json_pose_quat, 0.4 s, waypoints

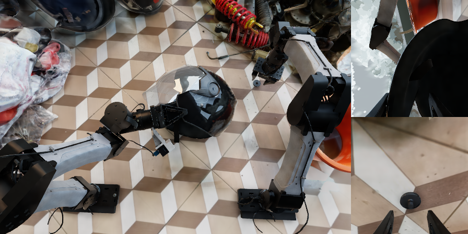R 464 -329 35, -2 0 -100, -43 -90 0, 47. L 250 -6 203, 22 -97 0, 28 6 -96, 56. Camera 57 0 731, 32 2 -95, 3 -100 -2
{"right": {"position": [0.464, -0.329, 0.035], "rotation": [0.000, 0.976, -0.218, -0.009], "gripper": 0.047}, "left": {"position": [0.250, -0.006, 0.203], "rotation": [0.182, 0.024, 0.705, -0.685], "gripper": 0.056}}

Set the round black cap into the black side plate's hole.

{"right": {"position": [0.467, -0.331, 0.016], "rotation": [-0.002, 0.976, -0.219, -0.003], "gripper": 0.046}, "left": {"position": [0.248, -0.006, 0.219], "rotation": [0.200, 0.038, 0.687, -0.698]}}
